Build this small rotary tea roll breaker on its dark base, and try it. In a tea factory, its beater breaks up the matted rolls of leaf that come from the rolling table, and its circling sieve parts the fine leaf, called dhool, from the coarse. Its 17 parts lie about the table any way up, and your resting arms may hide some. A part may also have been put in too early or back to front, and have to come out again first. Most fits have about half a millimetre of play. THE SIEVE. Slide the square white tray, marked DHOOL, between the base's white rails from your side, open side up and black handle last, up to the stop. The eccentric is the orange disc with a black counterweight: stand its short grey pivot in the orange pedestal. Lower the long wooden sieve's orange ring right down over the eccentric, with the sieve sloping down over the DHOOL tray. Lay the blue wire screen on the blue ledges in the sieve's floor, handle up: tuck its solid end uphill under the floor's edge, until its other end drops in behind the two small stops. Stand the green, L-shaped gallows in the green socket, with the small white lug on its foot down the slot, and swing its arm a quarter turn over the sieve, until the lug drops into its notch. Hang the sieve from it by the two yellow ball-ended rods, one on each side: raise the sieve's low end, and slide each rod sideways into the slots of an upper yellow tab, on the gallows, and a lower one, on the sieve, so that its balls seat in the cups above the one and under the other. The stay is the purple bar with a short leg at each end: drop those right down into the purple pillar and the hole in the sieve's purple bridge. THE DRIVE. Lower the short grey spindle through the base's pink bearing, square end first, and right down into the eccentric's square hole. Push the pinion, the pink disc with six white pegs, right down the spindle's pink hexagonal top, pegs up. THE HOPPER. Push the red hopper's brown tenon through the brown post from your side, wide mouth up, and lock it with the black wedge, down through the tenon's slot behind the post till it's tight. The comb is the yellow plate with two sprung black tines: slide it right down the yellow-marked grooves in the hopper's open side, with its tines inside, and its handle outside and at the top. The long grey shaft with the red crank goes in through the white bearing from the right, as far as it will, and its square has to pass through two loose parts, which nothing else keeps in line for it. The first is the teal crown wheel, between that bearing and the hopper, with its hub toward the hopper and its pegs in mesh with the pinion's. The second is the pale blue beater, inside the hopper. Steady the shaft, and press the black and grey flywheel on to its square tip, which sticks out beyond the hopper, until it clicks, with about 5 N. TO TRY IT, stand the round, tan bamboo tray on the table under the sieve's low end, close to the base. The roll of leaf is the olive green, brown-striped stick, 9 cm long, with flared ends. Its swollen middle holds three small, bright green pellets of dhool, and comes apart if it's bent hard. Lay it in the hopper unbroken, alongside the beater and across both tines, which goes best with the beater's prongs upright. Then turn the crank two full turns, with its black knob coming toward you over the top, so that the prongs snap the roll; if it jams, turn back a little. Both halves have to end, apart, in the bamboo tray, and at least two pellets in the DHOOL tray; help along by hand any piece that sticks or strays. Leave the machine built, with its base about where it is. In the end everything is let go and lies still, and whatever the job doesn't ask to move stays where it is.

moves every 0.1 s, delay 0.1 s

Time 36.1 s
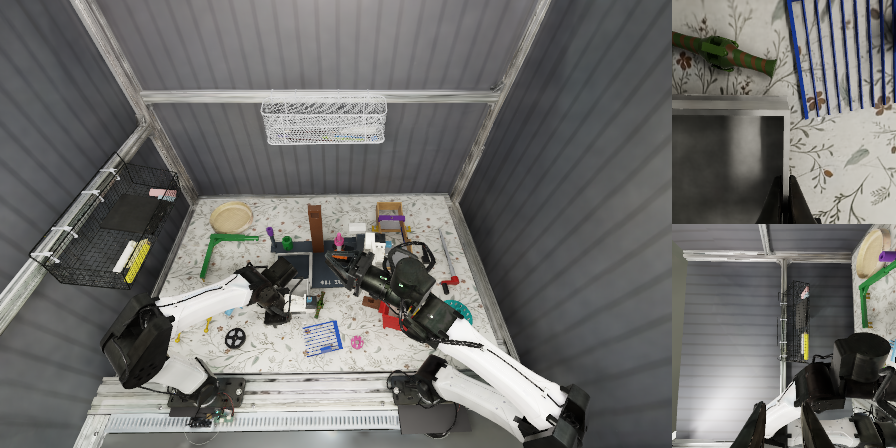C551 R494633329414499551499600501024 L463712323524597500503499400003

L498508496497500500498
L499510495497501500498
L499512495497501501498
L499514495497501501498
L498515494496500501498
L497515493496500501498
